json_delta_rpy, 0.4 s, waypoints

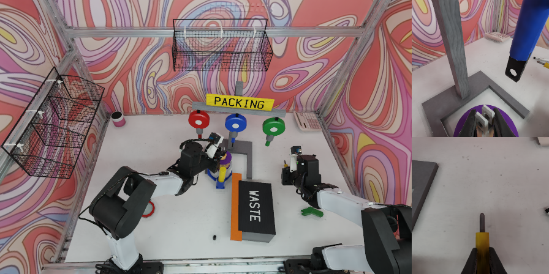R 349 -276 77, 75 -1 -66, 0 -100 1, 13. L 394 -8 152, 64 -71 -29, -73 -68 4, 19. Camera -114 67 872, 63 -1 -78, -2 -100 0

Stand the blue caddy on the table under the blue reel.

{"right": {"position": {"x": -0.2, "y": 0.2, "z": 0.1}, "grip": 0.00}, "left": {"position": {"x": 7.0, "y": -21.9, "z": 5.1}, "rotation": {"roll": -3.2, "pitch": -4.8, "yaw": -7.3}, "grip": 0.00}}
